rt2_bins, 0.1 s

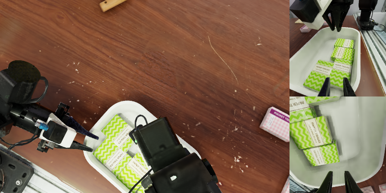R 169 -64 88, 1 -4 -100, 92 -39 3, 19. L 147 118 78, 8 -95 -31, -100 -7 -6, 20. Camera 161 -7 774, 18 10 -98, 49 -87 0

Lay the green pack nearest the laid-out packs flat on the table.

0 124 132 124 127 129 135 219 128 128 128 128 128 128 202
